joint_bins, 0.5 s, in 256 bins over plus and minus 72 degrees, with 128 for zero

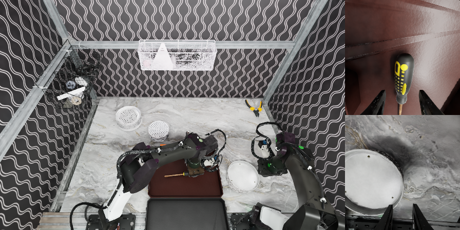R joints -18 65 50 -66 -3 -23, 189 -356 109, 15 2 -99, 9 -100 0, 30. L joints -58 122 97 -63 2 22, 216 -52 51, -1 -4 -100, -98 -17 2, 51. Camera -123 48 879, 64 0 -77, 0 -100 0

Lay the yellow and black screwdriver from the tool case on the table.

128 128 128 128 128 128 80 128 130 123 135 128 127 134
